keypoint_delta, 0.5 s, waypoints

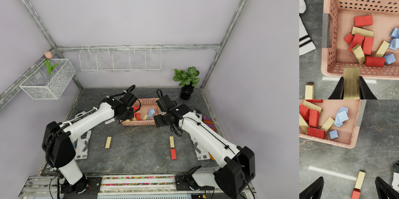R 82 618 344, -11 92 39, 97 1 25, 85. L -146 654 402, -1 92 38, 100 -3 9, 24. Camera 790, 0 77 64, 100 0 0

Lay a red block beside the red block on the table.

R415503603499498500487497509 L431537398496493507545493516
